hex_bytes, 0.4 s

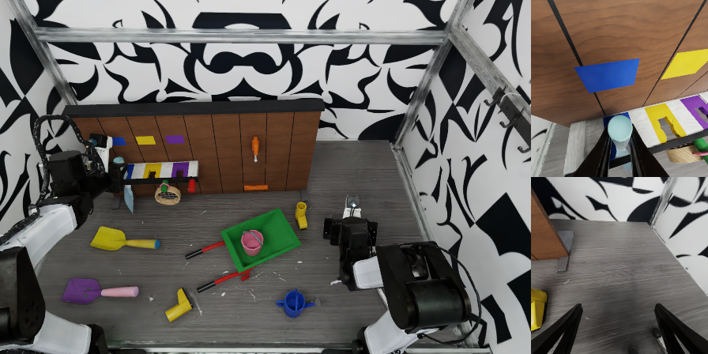R 257 804 492, 20 46 87, 98 -12 -17, 95. L -386 673 576, 15 44 88, 99 -1 -17, 24. Camera 870, 1 78 63, 100 -2 0

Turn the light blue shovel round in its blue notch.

8008008008008008000007E980E7EBAA180071BDB6
